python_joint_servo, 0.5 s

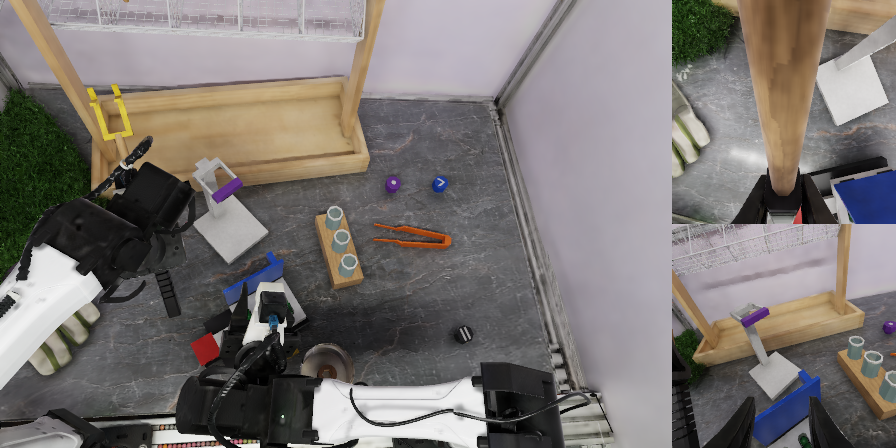R joints 84 95 64 -23 75 65, 201 23 213, 98 3 -19, -1 -98 -20, 39. L joints -31 82 76 -67 -15 -43, 281 186 184, 35 10 -93, 26 -97 0, 20. Camera 5 -6 865, 42 -13 -90, -6 -99 11
right.servo_j([1.473, 1.653, 1.111, -0.407, 1.317, 1.142])
right.gripper.move(0.039)
left.servo_j([-0.542, 1.431, 1.323, -1.166, -0.261, -0.758])
left.gripper.move(0.020)

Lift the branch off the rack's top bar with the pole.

right.servo_j([1.528, 1.834, 1.007, 0.444, 1.361, 0.503])
left.gripper.move(0.000)
